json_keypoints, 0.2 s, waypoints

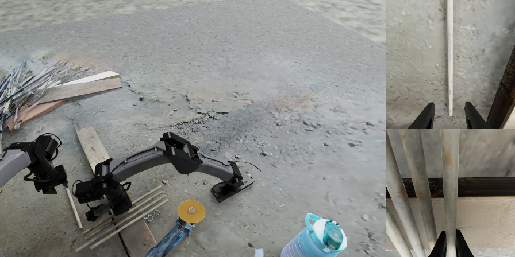R 127 41 71, 0 -1 -100, 100 8 0, 12. L 316 230 105, -2 0 -100, 10 -100 0, 40. Camera -294 -22 902, 58 -34 -74, -51 -86 0
{"right": {"points": [127.1, 42.3, 191.4, 110.8, 39.7, 71.4, 143.1, 42.1, 71.3]}, "left": {"points": [319.1, 230.0, 224.8, 319.2, 200.7, 104.7, 313.5, 260.0, 105.0]}}

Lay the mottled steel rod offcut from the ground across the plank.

{"right": {"points": [124.5, 45.6, 192.7, 115.5, 46.8, 72.7, 135.4, 48.3, 72.9]}, "left": {"points": [318.9, 230.0, 224.8, 319.2, 200.3, 104.7, 313.5, 260.3, 105.0]}}
